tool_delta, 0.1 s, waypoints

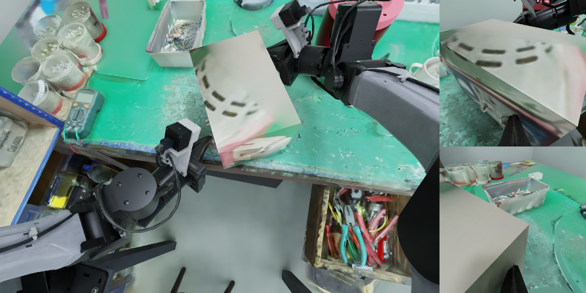R 64 401 376, -78 32 53, 57 2 82, 0. L -68 396 159, 57 29 77, 80 0 -60, 0. Camera 517, -10 93 35, 99 10 0

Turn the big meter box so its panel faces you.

R502483506511500501500 L506504501498502500500
